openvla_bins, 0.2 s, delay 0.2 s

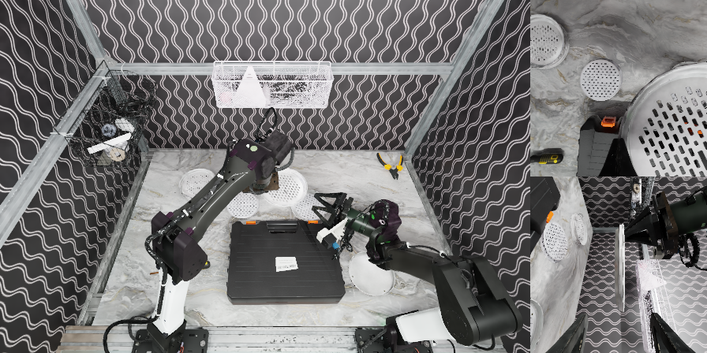R 155 79 803, -86 -38 33, 0 -65 -76, 61. L -19 29 824, -5 25 97, 100 -5 6, 3. Camera 879, 0 -64 -77

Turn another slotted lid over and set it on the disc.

119 124 132 129 128 128 139 128 128 128 128 128 128 0
